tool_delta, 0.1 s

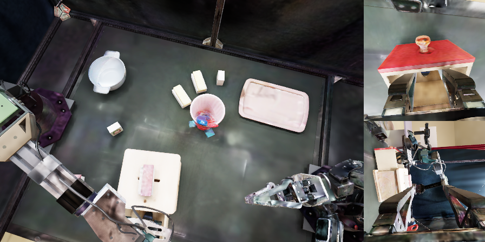R 146 497 3, -97 1 -24, -1 -100 0, 58. L -99 669 -60, -4 100 -1, -99 -3 15, 40. Camera 723, 0 94 33, 100 0 0

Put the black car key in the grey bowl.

R500500500500500500499 L500500505500500500501
